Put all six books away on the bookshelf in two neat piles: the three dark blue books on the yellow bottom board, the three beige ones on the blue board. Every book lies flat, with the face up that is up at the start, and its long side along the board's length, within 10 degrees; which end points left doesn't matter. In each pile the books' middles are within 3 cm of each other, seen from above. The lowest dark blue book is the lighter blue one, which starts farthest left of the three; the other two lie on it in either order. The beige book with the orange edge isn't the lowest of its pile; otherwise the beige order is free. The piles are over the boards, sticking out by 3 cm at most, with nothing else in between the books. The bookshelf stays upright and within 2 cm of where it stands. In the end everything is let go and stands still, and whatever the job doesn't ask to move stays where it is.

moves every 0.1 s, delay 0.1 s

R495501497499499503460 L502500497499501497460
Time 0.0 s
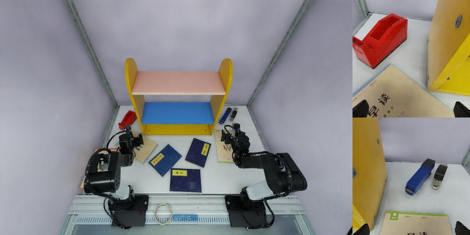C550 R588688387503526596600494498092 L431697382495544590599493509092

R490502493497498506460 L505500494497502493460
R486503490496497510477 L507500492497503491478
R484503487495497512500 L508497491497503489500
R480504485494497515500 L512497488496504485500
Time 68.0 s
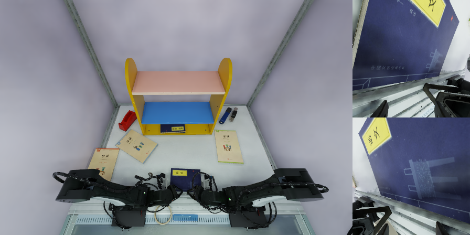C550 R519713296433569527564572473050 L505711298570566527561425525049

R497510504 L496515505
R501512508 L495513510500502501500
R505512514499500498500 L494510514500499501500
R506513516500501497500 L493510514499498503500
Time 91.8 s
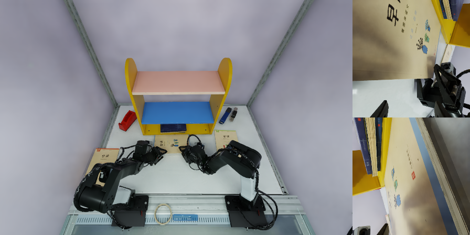C550 R508714363439549562533587464050 L482705352571555545546416529049

R502501501 L497507495497497501500
R502501501 L498506496498497502500
R502501501 L498506496498497502500
L498506496498497502500
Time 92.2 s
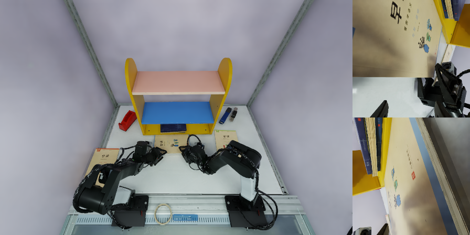C550 R508714363439549562533587464050 L482705351570555545546417530049

R502501501 L498505497499498501500
L498503498
hold
hold
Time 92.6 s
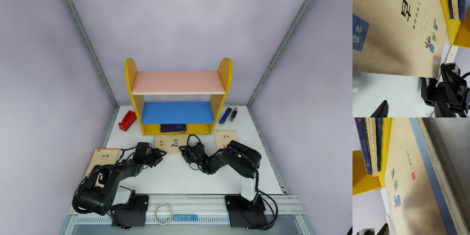C550 R508714363439549562533587464050 L481707350569557545547418533049

hold
hold
hold
R502494497502501508475 L496500500501498502536
R503487495503502516475 L492500499501497505536
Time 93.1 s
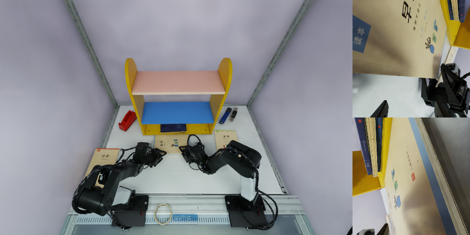C550 R508714363439549562533587464044 L481707350568557546547418533058

R503480495505503523461 L485499498502495508518
R501475495506503526472 L480500496502494511500
R501486493505501521483 L469502490502493514500
R504507486501498512491 L459505486501493517500
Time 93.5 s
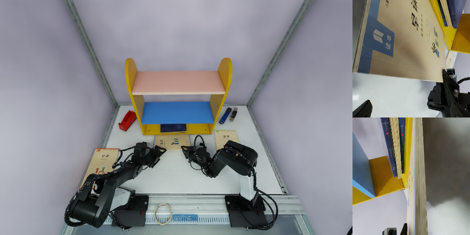C550 R510707364435530569509594468009 L478704350563558552549418531085

R503502488500498510492 L466509487499495514500
R500496486499498506492 L464510484498496513500
R498493484498497504492 L462511478498498513500
R496493482498497503492 L461507478499498512500
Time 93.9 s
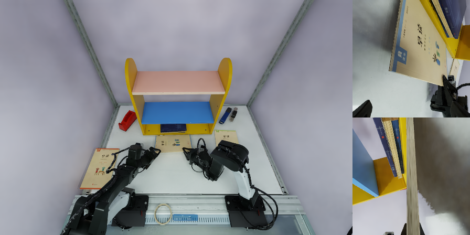C550 R512710363434525571503595470009 L468702348552561560555423531085

R494487483499497504492 L462504477501499511500
R493481484500497505492 L463505475500501510500
R492478485501496506492 L467506476500502509500
R491476484502496506492 L469503477501503509500
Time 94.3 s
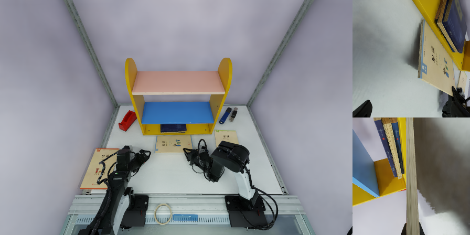C550 R513709362435525572503595469009 L453699345539561569561427531085

R490475483502496506492 L471499479503504509500
R490473482502495506492 L469494482505503509500
R490469481503495506492 L470491484506504510500
R490465480503494505492 L470489486506505510500
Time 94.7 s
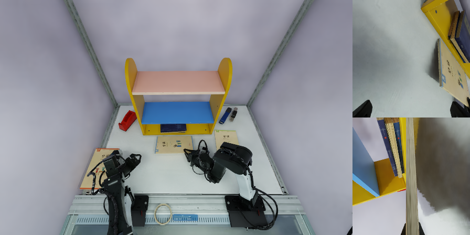C550 R514708360436526572504595468009 L439700339527563573565432534085

R489461479503494505492 L469489488507504510500
R489463483504494506492 L482491491506506507500
R489458485505495507492 L482492492506506508500
R489456487506495506492 L477490492506504509500
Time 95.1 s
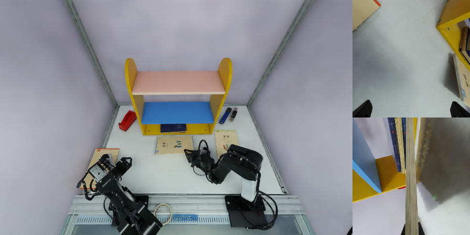C550 R514703357437528572505595468009 L427700335517563576569437536085

R490449486506494506492 L465490490506500510500
R489450487507494507492 L473490492506501509500
R488447488507494507492 L474491492506502509500
R487445488507494507492 L471491491506500510500
